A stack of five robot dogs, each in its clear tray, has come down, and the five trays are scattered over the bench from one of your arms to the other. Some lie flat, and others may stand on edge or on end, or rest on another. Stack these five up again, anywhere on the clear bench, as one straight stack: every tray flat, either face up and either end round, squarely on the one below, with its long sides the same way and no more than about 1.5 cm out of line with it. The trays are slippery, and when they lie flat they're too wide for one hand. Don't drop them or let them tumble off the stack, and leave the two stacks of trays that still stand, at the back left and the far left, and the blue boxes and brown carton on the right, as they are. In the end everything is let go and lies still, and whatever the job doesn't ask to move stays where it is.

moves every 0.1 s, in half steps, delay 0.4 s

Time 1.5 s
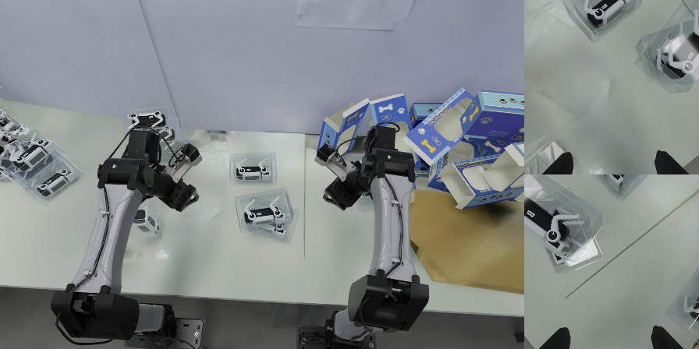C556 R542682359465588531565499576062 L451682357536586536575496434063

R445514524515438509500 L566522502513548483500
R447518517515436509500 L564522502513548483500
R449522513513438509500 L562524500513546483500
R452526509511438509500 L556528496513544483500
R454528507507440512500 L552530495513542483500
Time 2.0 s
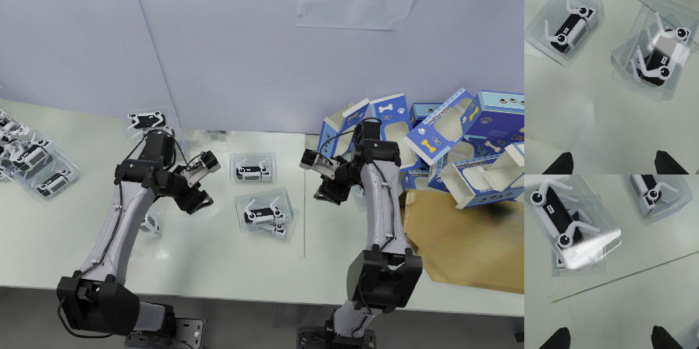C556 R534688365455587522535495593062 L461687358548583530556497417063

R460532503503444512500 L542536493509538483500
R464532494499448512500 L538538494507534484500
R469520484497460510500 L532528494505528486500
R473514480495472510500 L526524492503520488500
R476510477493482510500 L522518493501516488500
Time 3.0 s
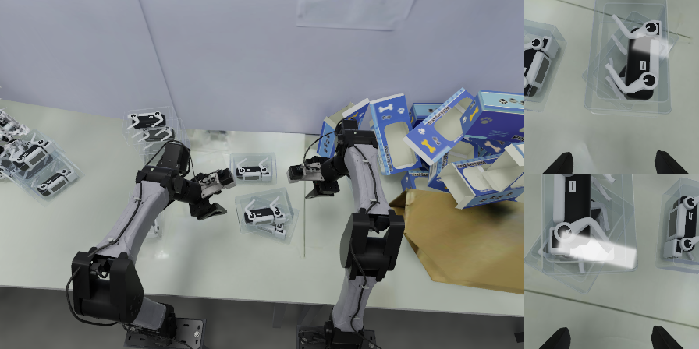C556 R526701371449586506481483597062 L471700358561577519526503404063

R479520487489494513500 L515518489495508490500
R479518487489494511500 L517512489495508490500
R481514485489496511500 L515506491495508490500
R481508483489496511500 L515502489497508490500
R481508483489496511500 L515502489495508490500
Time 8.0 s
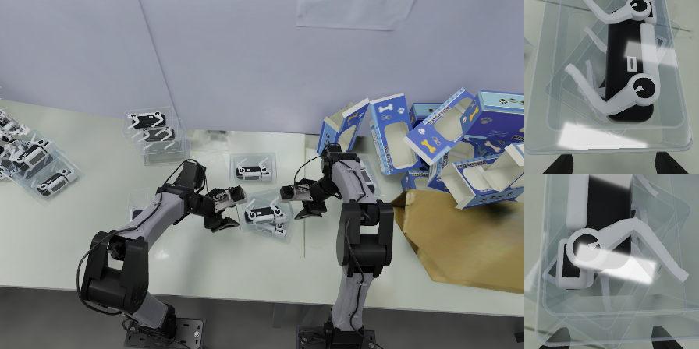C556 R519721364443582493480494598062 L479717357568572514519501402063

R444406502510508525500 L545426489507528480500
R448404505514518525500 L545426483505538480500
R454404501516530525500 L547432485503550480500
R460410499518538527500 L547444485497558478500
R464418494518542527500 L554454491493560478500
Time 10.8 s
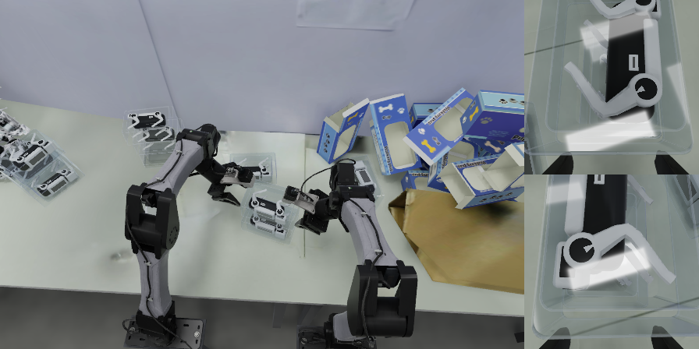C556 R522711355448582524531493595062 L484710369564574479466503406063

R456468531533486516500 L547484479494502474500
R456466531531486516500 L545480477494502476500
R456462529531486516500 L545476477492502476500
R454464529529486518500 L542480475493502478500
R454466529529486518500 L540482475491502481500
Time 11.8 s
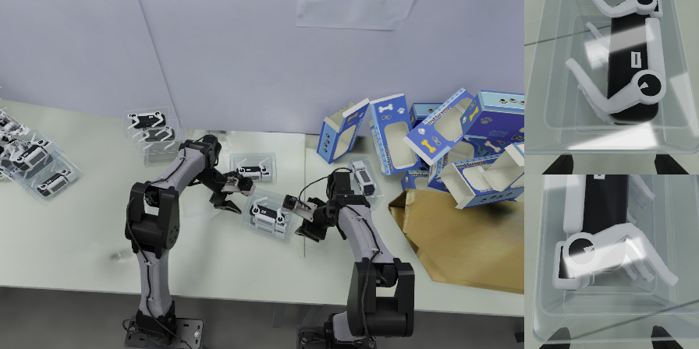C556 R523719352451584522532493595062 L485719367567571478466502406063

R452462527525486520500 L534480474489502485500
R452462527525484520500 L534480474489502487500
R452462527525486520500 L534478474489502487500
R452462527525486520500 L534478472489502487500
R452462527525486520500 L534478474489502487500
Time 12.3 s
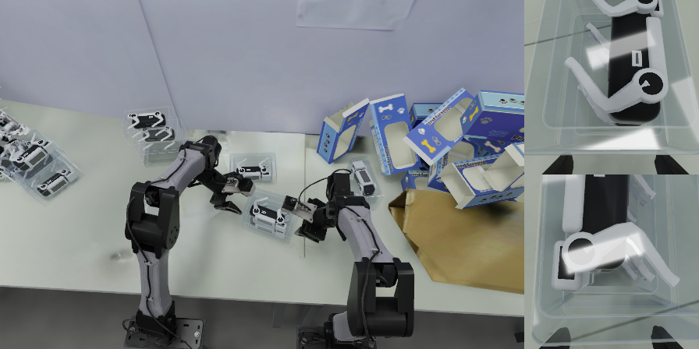C556 R523720352451584523532493595062 L485720367567571478467503406063

R452462527525486520500 L534478474489502487500
R473476520519492509500 L513490485494500496500
R497490514514498497500 L492502497498498506500
R514488501512494497500 L470496498497498508500
R533484486510490495500 L448492499495500510500
R553482509509488491479 L439490522499492514500
R568478534511490487479 L435490546501486518500
R563474552515490487489 L445498550501484520500
R551478573517490487500 L455502547499482520500
R543480581515490487500 L459504543499482520500
R542480595515492487500 L459500551501478520500
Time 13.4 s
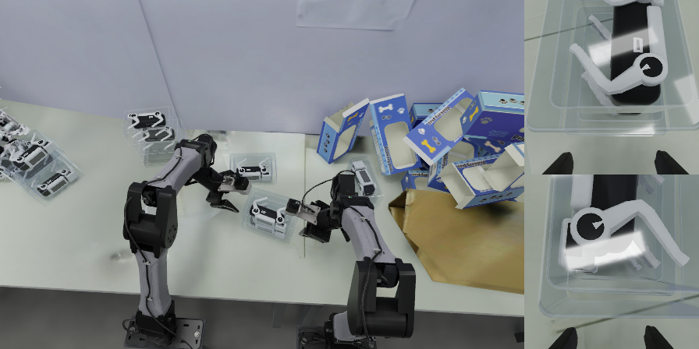C556 R527720351452585521528492596046 L481719370566572481468505406063

R539482578515496487500 L463500544501480518500
R531482576517496487500 L463498548505480516500
R523480581517494487500 L463496554507478516500
R521476601519494487500 L460494567511476517500
R519482583517496487500 L464494556507478516500
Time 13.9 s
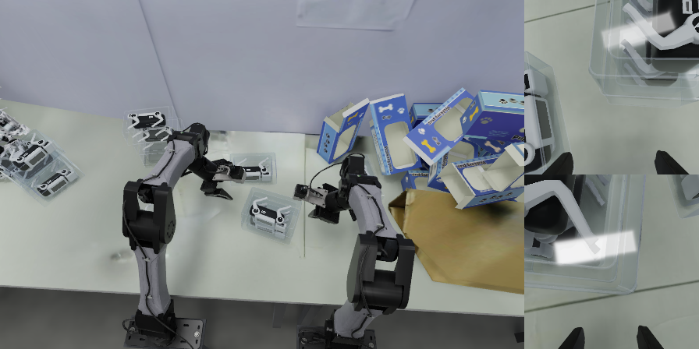C556 R533718364453586522521487597041 L476717379563577491474510404063

R505482578517494487500 L464494558509478515500
R493480581519492487500 L462494559509478515500
R486476597521490487500 L458490567511476515500
R493480579519494489500 L462492557509478513500
R487482575519494489500 L461492555509476513500
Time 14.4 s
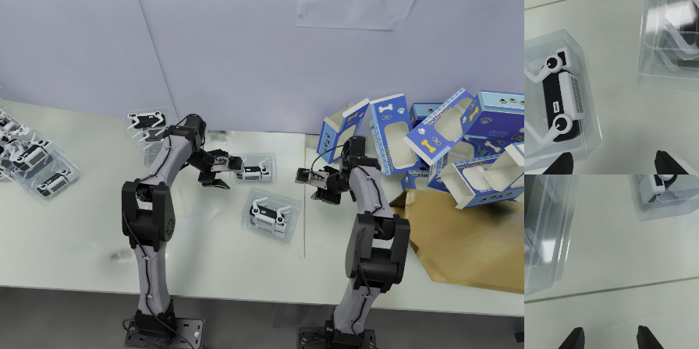C556 R535716378455585526517480596041 L473715388559581502481516403063

R479482576519494489500 L461494553509476513500
R468478592523492490500 L460490561511474513500
R477482574519494491500 L463492552511478511500
R472488568517492491500 L461496553509476511500
R470490566517492491500 L463500550507476512500
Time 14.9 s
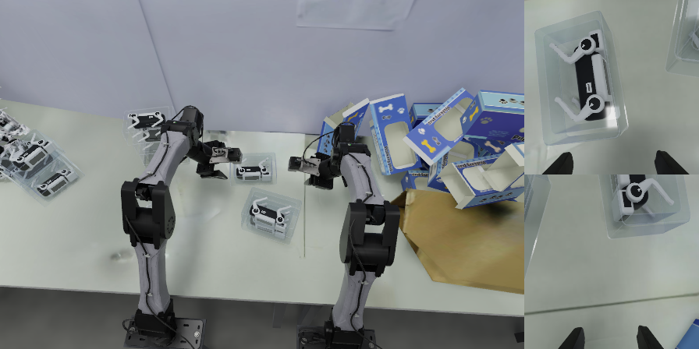C556 R530714391455584529510473596041 L470713396555583512488522403063

R464490570517492491500 L463500554507476512500
R466494560513492489500 L463502550507478512500
R485494543511496491500 L467502540505480510500
R500504534509500491500 L470514530503484510500
R510512527509502491500 L473522524501486508500
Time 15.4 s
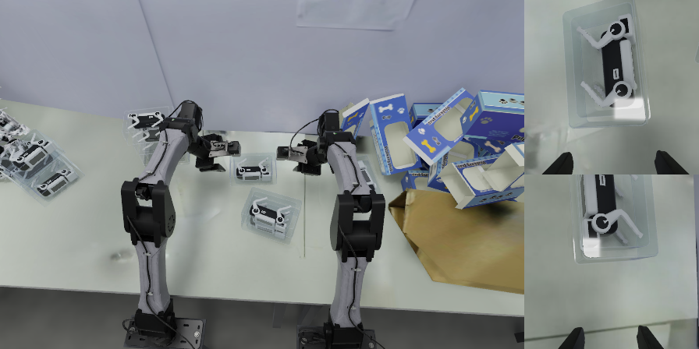C556 R520713403453582532503466594041 L468711403551584521495527404063

R510516531509502491500 L475528522501486508500
R510518531509502491500 L475534518499488508500
R508516534511502491500 L475538514497488508500
R506510536513502491500 L477538514497488508500
R504508538514500493500 L477538512497488508500
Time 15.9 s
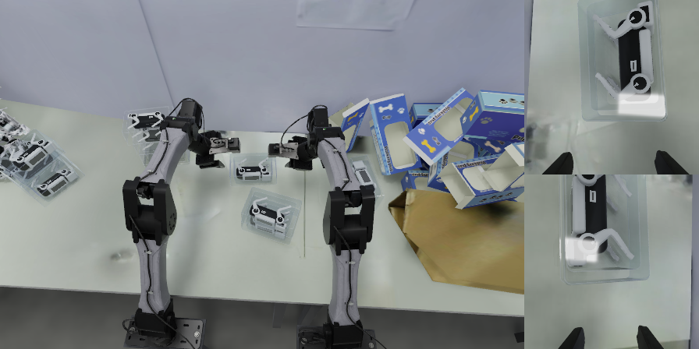C556 R515715407453583530499465594041 L467712407548584525498530404063

R505508540516500493500 L479538511495488508500
R507504542518502493500 L479534511494490506500
R507494542518502493500 L479528509496490506500
R509488540520502493500 L479520509496490506500
R508488538518502493500 L479516509498490506500
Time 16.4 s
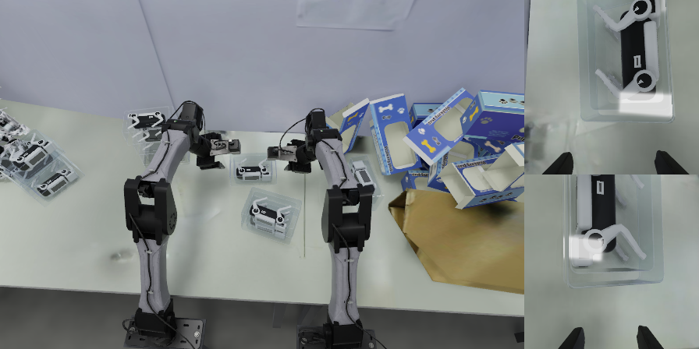C556 R515721406453584527497469595041 L466716408547584526499530404063

R508488538518502495500 L480514507498490506500
R508488538518502495500 L480514507498490506500
R510488537518502495500 L478512507496490506500
R508488538518502495500 L478510507496490506500
R510488537518502495500 L478508507498490506500
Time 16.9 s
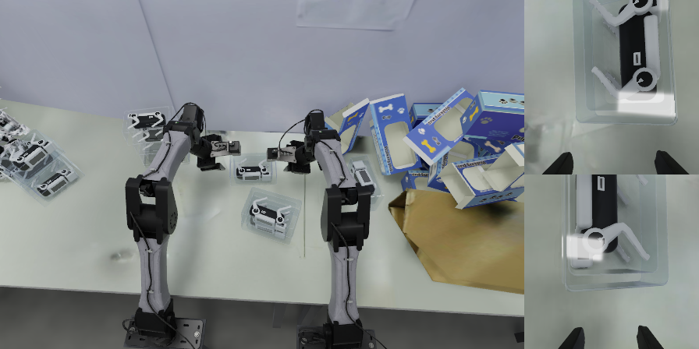C556 R514722407453584527497468595041 L466718408547584525499529404063

R510488537518502495500 L480508507498490506500
R508488536518502495500 L478508507498490506500
R508488536518502495500 L478510507496490506500
R510488535516502495500 L480510507496490506500
R510490535516502495500 L480508507496490506500
R510490535516502495500 L478508507496490506500
R510488535516502495500 L478510507496490506500
R510488535516502495500 L478510507496490506500
R510486535516502495500 L478508507496490506500
R510486535516502495500 L480508507496490506500
R510486535516502495500 L480508507496490506500
R510488533516502495500 L478508507496490506500
R510488533516502495500 L478508507496490506500
R510488529514504495500 L480508507496490506500
R510490529514504495500 L478508507496490506500
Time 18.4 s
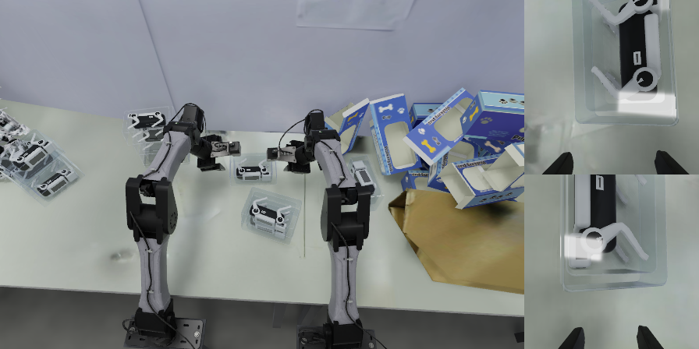C556 R514722407453584527497467595041 L466718408547585525499529404063

R510490527514504495500 L478508507496490506500
R510490527514502495500 L478508507496490506500
R510490525512502495500 L480508507496490506500
R508490526512502495500 L478508507496490506500
R508490526512502495500 L480508507498492506500
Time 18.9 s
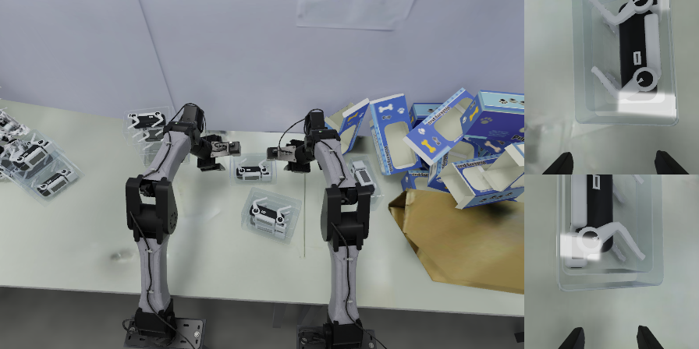C556 R514721408454584529497466594041 L466718408547585525499529404063

R508490524512502495500 L482506507498492506500
R508492524512502495500 L482504507498492504500
R510492523512504495500 L482504505498492504500
R510492523512504495500 L484504505498492504500
R510506533514498503500 L483522509502494496500
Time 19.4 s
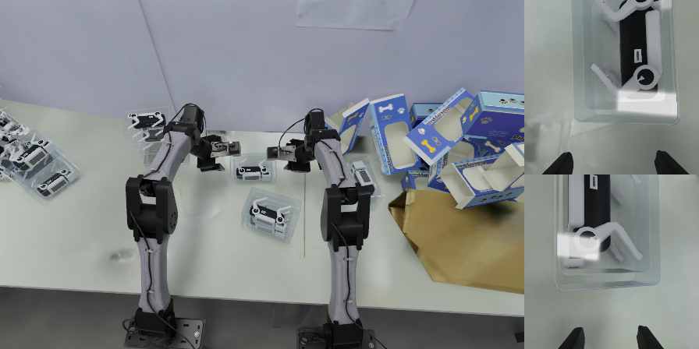C556 R514721408454584529497466594041 L466719408546585525500529404063

R513520539515492513500 L481540513505496488500
R509548546515494513500 L483568515505494488500
R507564546515496511500 L487574521507494490500
R509542540516500507500 L498548524510496493500
R492530525512500505500 L517536519506498494500
R479524513508500505500 L531530508499498492500
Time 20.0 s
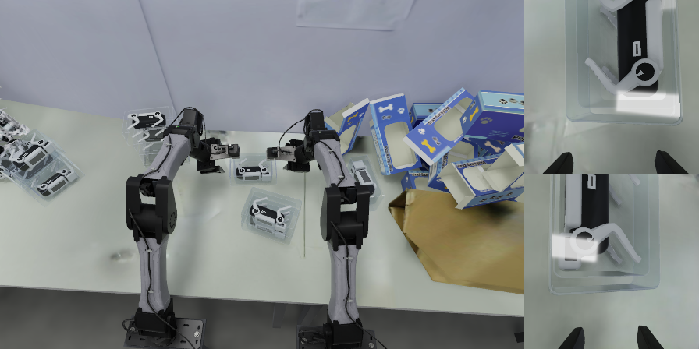C556 R514725410451582528495464593041 L464726408547584525502527404063

R456512505507494512500 L550518499499504486500
R437506494503488518500 L567510490497510482500
R425494491503484520500 L575498485499514480500
R423492489503484522500 L573492485499514480500
R429494483499484520500 L567494480497514480500
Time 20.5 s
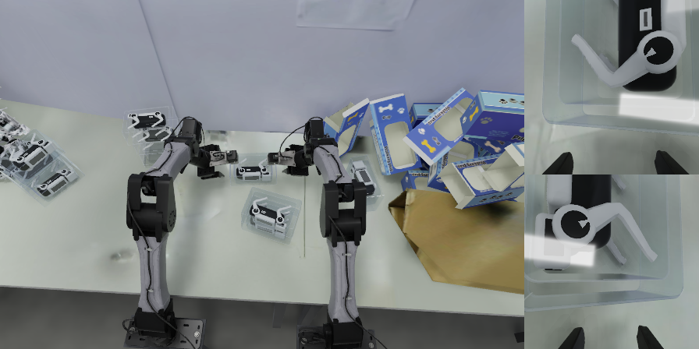C556 R513732412449580530495462592041 L464732410549582528504531405063

R428498477495484520500 L566496474493514480500
R428478471495484518500 L564478468491514483500
R428458465493484518500 L564458460491514483500
R427424457493484520500 L561424452489514481500
R427390449493484520500 L559390446491514481500
R426352445497486520500 L558352442493514480500
R429356458503486520500 L561354454501514480500
R430366472511486521500 L562370470509514479500
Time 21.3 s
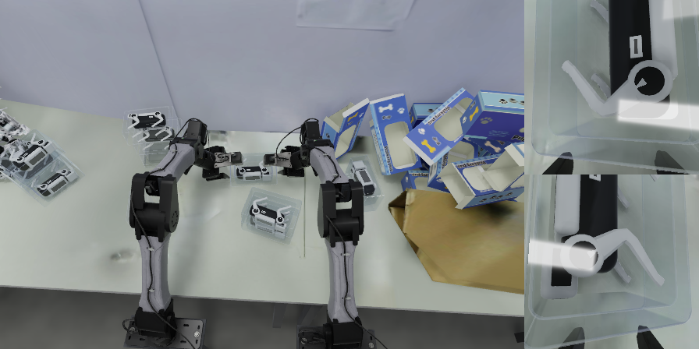C556 R510732411446580528494463593041 L468733408552582525502528404063

R432358470513486521500 L562364464509514479500
R433344460511488519500 L561352450503518478500
R436354464511488519500 L561362456505518478500
R436368474515488521500 L564378464509518477500
R438358466515490519500 L563370452507520478500
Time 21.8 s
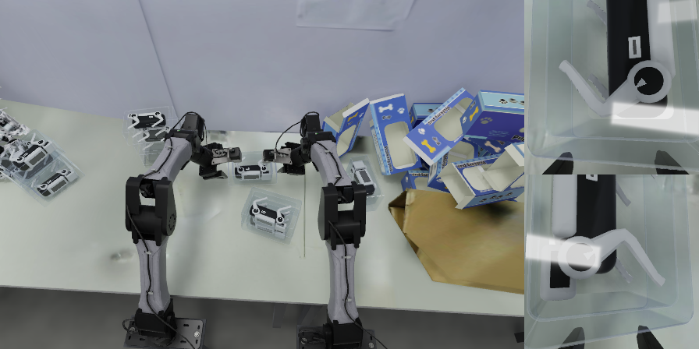C556 R509723407446581524494468595041 L468723403551583520503522403063

R441346454513494519500 L564356442505524478500
R441354458515492519500 L565366448505524478500
R442370468517492519500 L565390454506524476500
R443364460517492519500 L564384442504524476500
R448354445515496519500 L568368431504528474500
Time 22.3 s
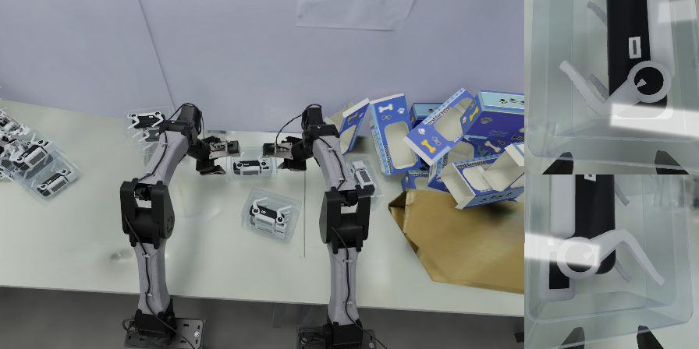C556 R509712403446581524496469595041 L467712400551584519503520402063

R449362451517494519500 L568372437506526476500
R454344443521498519500 L572366429506530474500
R461352428521500519500 L577370419508532473500
R460382438517498517500 L577390427506530474500
R467384430517500517500 L583392422508534473500
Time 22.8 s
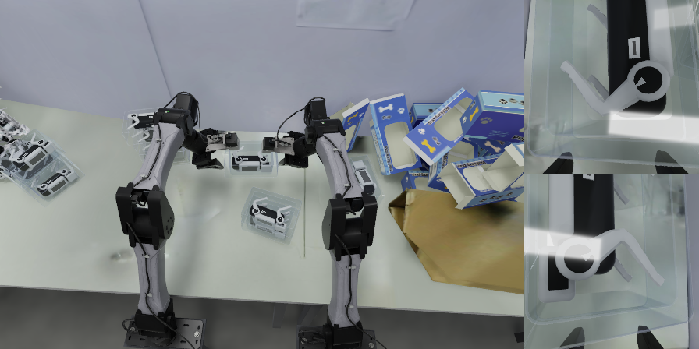C556 R509697398446580528501467594041 L468696397553583518498522402063

R473402426519502519500 L589398420512536471500
R470426438515500519500 L585406424512532471500
R478426435519502519500 L591412422514534469500
R475432452519500521500 L588414432514530467500
R484452441519502519500 L593428424514534467500
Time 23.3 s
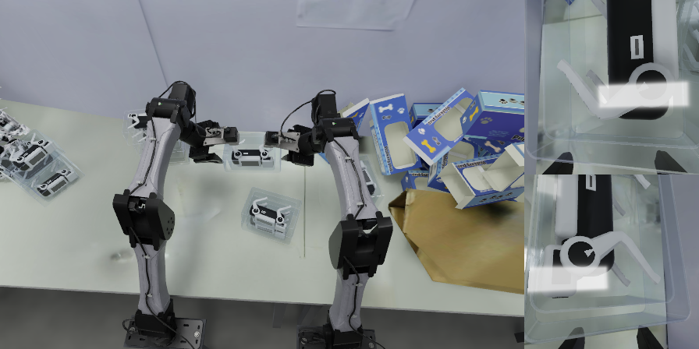C556 R511683390448578535506462592041 L470686392554582517492525404063

R490462433519504519500 L597442416512534465500
R490470433519504519500 L597448414510534465500
R490476439521504519500 L595456420510534465500
R489486447523506519500 L591464426510534465500
R489494451521504519500 L588472428506532466500
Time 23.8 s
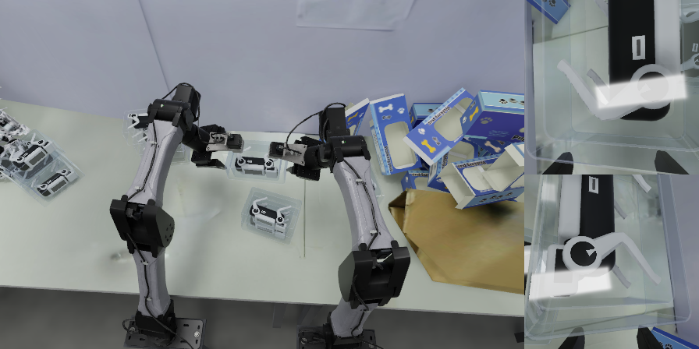C556 R514680377450577540514462591041 L474684384556582512483525405063

R482482471521500517500 L580462441508528465500
R479478485523496517500 L575456451510524465500
R476480494523494517500 L569456455510520465500
R475486490521494517500 L569458451508520465500
R475482492521492515500 L569456453506518466500
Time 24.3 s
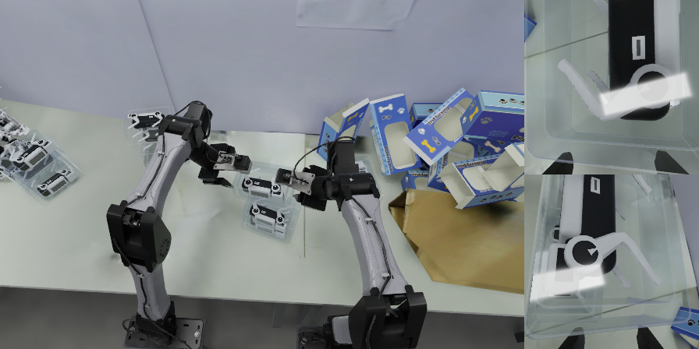C556 R519687361454577544524464590041 L480692372557582502472522407063

R474476496523492515500 L567450458508518465500
R474472500523492515500 L566444460508518465500
R474470500523492515500 L566442460506516466500
R474470500521490515500 L566442460506516468500
R474472500521490515500 L565444458506516468500
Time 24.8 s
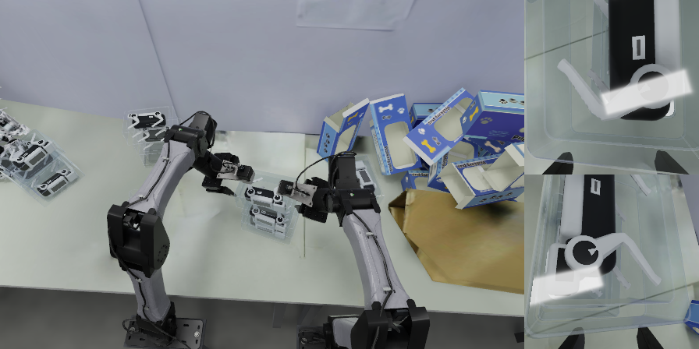C556 R520692357454577544526464590041 L481697370557582500470521407063

R474472500521490515500 L564444460504516468500
R472468502521490515500 L562440462504516468500
R470462506523490515500 L562436464504514468500
R470460506521490515500 L562434464504514468500
R470460506521490515500 L560434464504514468500
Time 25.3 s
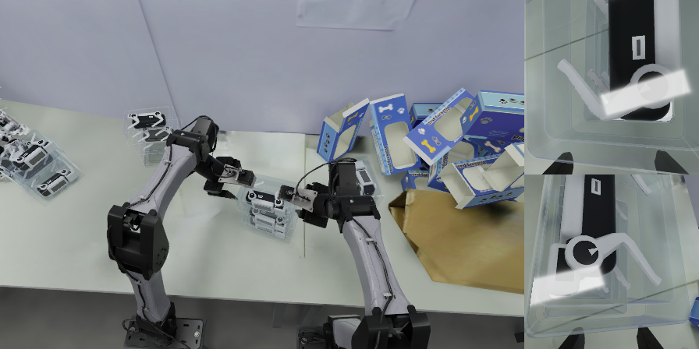C556 R521695355455577545527464589041 L482700368557582500468522408063

R470460506521488515500 L560434464504514468500
R470460506521488515500 L560434464504514468500
R470460506521488515500 L560434464504514468500
R470460506521488515500 L560434464504514468500
R472476508525486522500 L564450466508512475500
R475492510532482530500 L568464468511510481500
R473488510530482530500 L566462466509510481500
R467476512532480526500 L560462470509510481500
R459460515534478524500 L552460473507510480500
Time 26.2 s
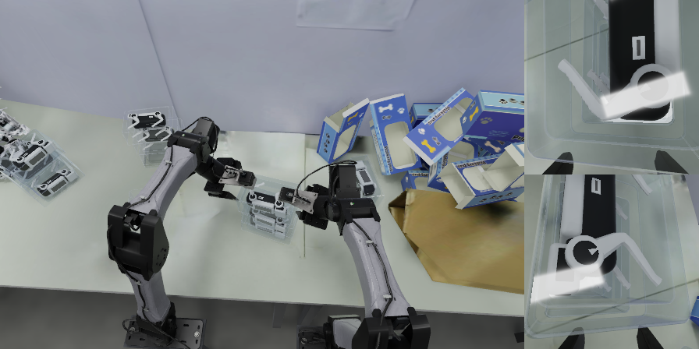C556 R522696355455577546528463589041 L483700368558582500468523408063

R459464513529480522500 L552464471505510480500
R460464509527480520500 L552464469505510480500
R462464508525482518500 L554460468505512478500
R462468506523482519500 L554462464503512478500
R464474504521482517500 L554468464501512478500
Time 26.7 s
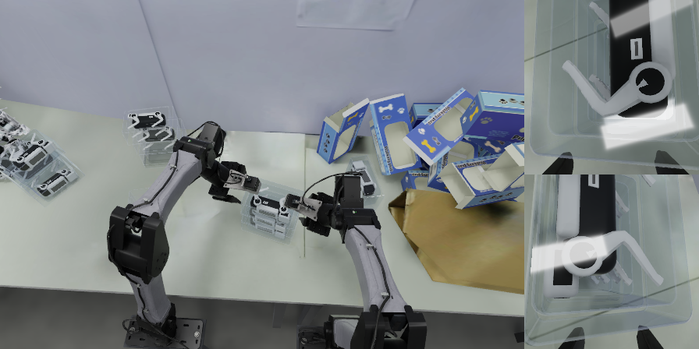C556 R524703355452574547531464588041 L485703368555583502467524409063

R464478502519484517500 L554472462499512480500
R464484500519484517500 L554476462499512480500
R464484500517484517500 L552478463497514480500
R464480498515484517500 L552478463497514480500
R462474500515484517500 L552476461495514480500
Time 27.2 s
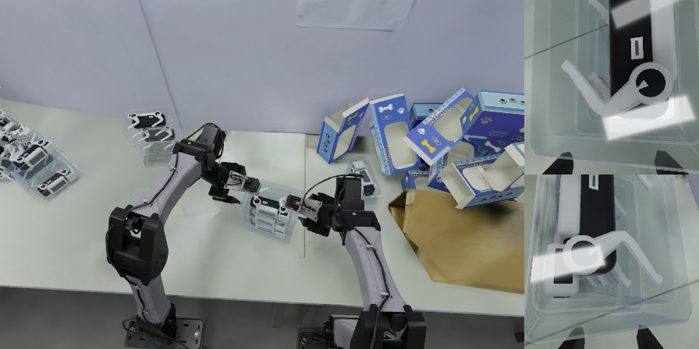C556 R524704355451573548530463588041 L485704368555583504468525409063

R464472500515484517500 L552476461495514480500
R464472500515484517500 L552476461495514480500
R464474500515484515500 L552476461495514480500
R464472500515484515500 L552476461495514480500
R464472500515484515500 L552476461495514480500
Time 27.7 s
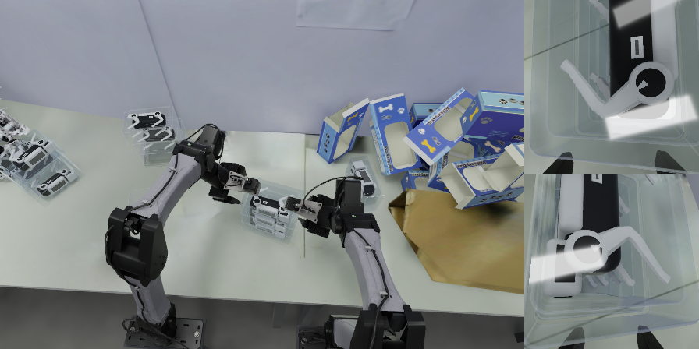C556 R524705355451572549531462587041 L485704368556583505468527409063

R464472500515484517500 L552476461495514480500
R484488499510492507500 L529482476499506492500
R504502498504502500500 L507490490504500502500
R521502485502498498500 L485484491502502502500
R536502472498496498500 L465478492500502502500
R557500478490510499540 L450466499496486502529
R568496496486524501540 L440454506492470501529
R568486522482534501532 L436440502492456501515
R571478544482540501512 L437430490490448499500
R578476553480544499506 L435422480490442501500
R583478551480548497500 L432426476490440501500
